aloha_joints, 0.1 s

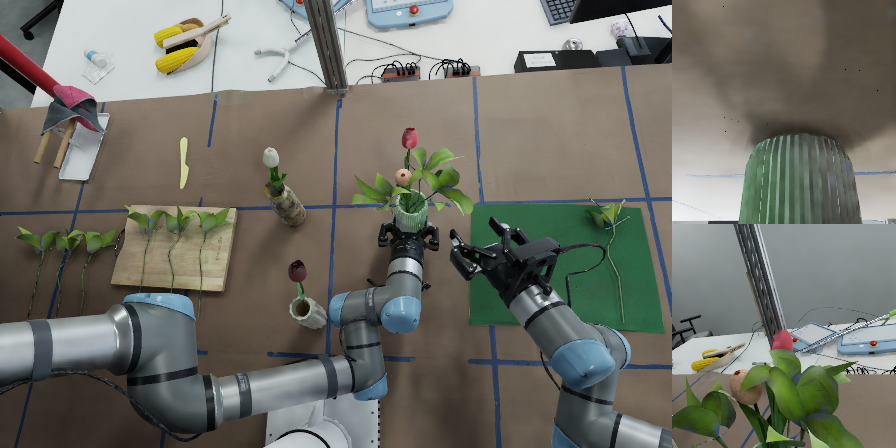R joints 20 -104 119 -13 52 51, 442 -327 282, 84 41 -36, 35 -91 -22, 83. L joints -13 -170 -25 -139 -41 112, 539 -216 65, 86 -9 -50, 10 100 -1, 72. Camera 166 -193 1093, 33 15 -93, 3 -99 -15
[-0.234, -2.967, -0.444, -2.429, -0.723, 1.955, 0.82, 0.342, -1.811, 2.070, -0.224, 0.908, 0.886, 0.95]

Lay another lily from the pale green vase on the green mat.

[-0.234, -2.967, -0.444, -2.429, -0.723, 1.955, 0.36, 0.340, -1.739, 1.993, -0.154, 0.872, 0.851, 0.94]
